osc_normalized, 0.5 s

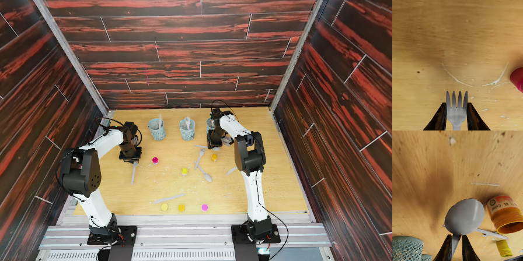R 427 -133 45, -5 31 -95, -100 -9 3, 13. L 334 267 54, -2 0 -100, 5 -100 0, 24. Camera -114 -63 881, 62 1 -78, -1 -100 -1

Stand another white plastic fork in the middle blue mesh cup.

[-0.002, -0.002, -0.010, 0.007, -0.002, 0.005, 0.82, 0.000, -0.001, -0.011, -0.003, -0.001, 0.001, 0.56]
